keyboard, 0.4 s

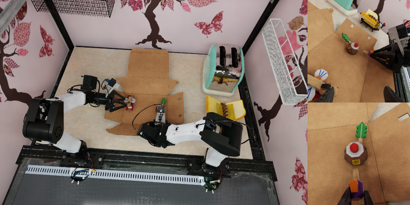R 47 864 392, 5 59 81, 100 0 -6, 17. L -137 792 456, 94 33 4, 20 -46 -86, 66. Camera 915, 2 87 50, 100 -2 0

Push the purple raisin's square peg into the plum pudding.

R> f1 w2 x3 L> x1
